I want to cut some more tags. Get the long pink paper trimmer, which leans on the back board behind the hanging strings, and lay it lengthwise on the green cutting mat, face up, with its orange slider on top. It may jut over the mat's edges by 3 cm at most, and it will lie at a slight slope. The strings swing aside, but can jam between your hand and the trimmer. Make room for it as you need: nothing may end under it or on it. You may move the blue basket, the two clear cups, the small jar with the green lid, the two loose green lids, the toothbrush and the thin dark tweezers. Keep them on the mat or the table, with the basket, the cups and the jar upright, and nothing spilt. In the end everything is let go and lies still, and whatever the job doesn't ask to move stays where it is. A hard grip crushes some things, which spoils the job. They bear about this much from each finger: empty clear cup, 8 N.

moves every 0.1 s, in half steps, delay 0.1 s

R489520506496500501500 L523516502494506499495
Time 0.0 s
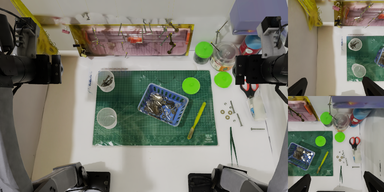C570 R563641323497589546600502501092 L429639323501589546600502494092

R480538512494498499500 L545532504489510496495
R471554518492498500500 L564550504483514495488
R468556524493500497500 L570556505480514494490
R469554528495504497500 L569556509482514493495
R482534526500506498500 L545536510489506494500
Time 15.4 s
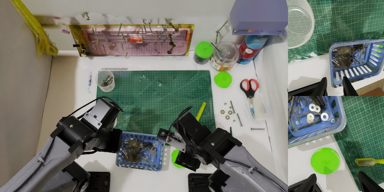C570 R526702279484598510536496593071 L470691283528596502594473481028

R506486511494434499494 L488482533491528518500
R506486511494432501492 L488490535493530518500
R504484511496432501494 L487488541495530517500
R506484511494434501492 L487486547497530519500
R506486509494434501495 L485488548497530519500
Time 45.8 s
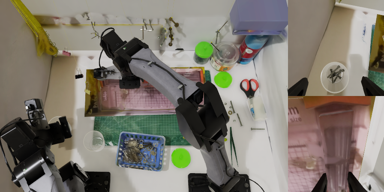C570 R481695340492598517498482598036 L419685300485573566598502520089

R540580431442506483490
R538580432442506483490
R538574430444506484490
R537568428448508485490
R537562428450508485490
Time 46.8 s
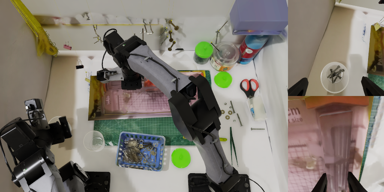C570 R482703338494600504497496600036 L419685300485573566598502520089

R526522446471504487490
R524514453479502486490
R525506463485502487490
R525502473490502488490
R526500475491500487490
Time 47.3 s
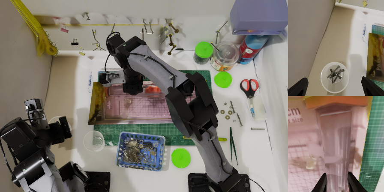C570 R483706334494600493501507600035 L419685300485573566598502520089

R525500479492498489490
R519500484494498491490
R514500489497498493490
R509500496
R506500499
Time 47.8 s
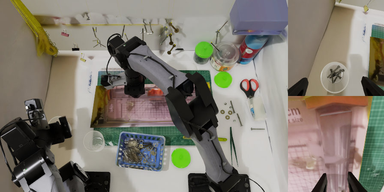C570 R485706331498599489501511599035 L419685300485573566598502520089

R506500499
R506500499
R506500499
R504500499
R504500499
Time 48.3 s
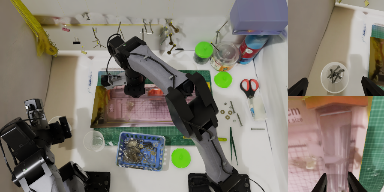C570 R486706331498599489501511599035 L419685300485573566598502520089

hold
hold
hold
hold
hold
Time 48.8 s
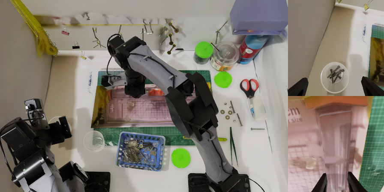C570 R486706331499599489501511599035 L419685300485573566598502520089

hold
hold
hold
hold
hold
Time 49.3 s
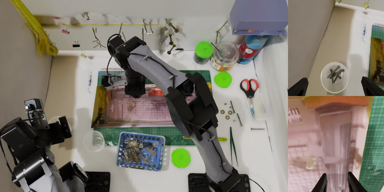C570 R486706331499599489501511599035 L419685300485573566598502520089

hold
hold
R498500500502500500532
R498500500502500502532
R496500501500500502526
R487500505503500506500
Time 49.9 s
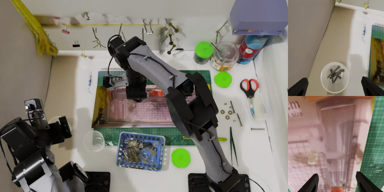C570 R488706330503599488501512599065 L419685300485573566598502520089

R485498509503500507500
R485498509503500507500
R484478511505500507500
R484460511505500507500
R491426504514500508500
R502400491519500505500
R527386462531500502500
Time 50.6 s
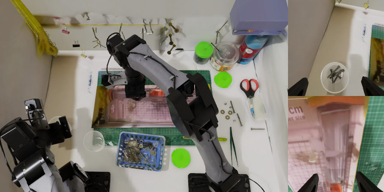C570 R487703331501600491501509600066 L419685300485573566598502520089

R546382444543502502500
R557390436553504500500
R546398455562506505500
R522434490550508507500
R503462518534510508500
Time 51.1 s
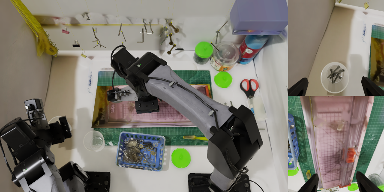C570 R497683315503599512495489599066 L419685300485573566598502520089

R493486536522512508500
R490496532516512507500
R491498528514510508500
R491496526511510506500
R492496522509508506500
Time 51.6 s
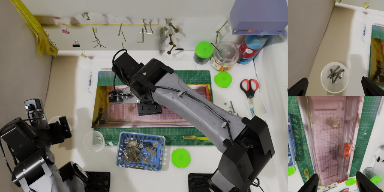C570 R498681316502598520497480598066 L419685300485573566598502520089

R495496515507506505500
R496496509505504503500
R499498504
hold
hold
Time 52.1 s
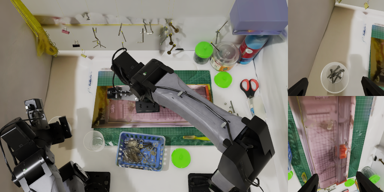C570 R497680318501597524500476597066 L419685300485573566598502520089

hold
hold
hold
hold
hold
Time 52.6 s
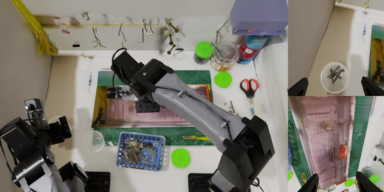C570 R497680318501597524500476597066 L419685300485573566598502520089

hold
hold
hold
hold
hold
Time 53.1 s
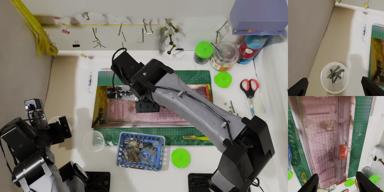C570 R497680318501597524500476597066 L419685300485573566598502520089

hold
hold
hold
hold
hold
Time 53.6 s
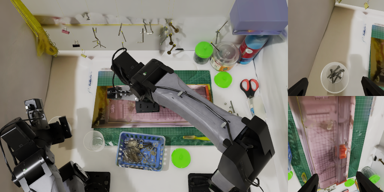C570 R497680318501597524500476597066 L419685300485573566598502520089

done
